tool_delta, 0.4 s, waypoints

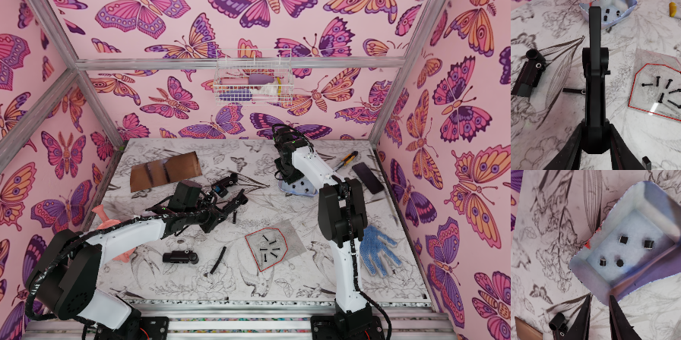R 117 799 610, 5 94 35, 48 28 -83, 20. L -119 790 440, 56 71 42, 62 -4 -78, 30. Camera 884, 0 78 62, 100 1 0

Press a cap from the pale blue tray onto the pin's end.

R513493516500506506499 L505486497516503489470
